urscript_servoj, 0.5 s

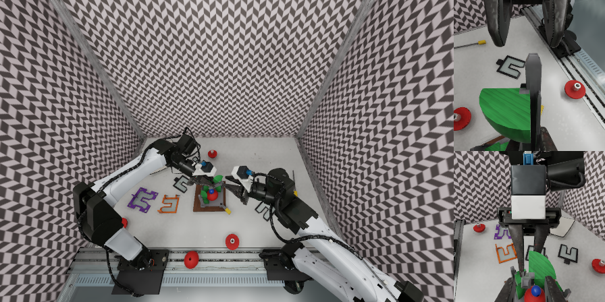R joints 35 51 41 -3 -32 -10, 212 -52 309, 38 91 -17, 92 -38 4, 25. L joints -31 99 90 -66 55 74, 235 5 250, -30 -78 -54, -92 38 -3, 14. Camera -45 -55 799, 63 1 -77, 0 -100 -1
servoj([0.6029, 0.8855, 0.7205, -0.0439, -0.5641, -0.1677]) # right
rq_move(185) # right
servoj([-0.5422, 1.7312, 1.5789, -1.1592, 0.9555, 1.2961]) # left
rq_move(216) # left

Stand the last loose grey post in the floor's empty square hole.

servoj([0.6480, 0.9448, 0.6983, 0.0099, -0.5268, -0.1550]) # right
rq_move(184) # right
rq_move(255) # left
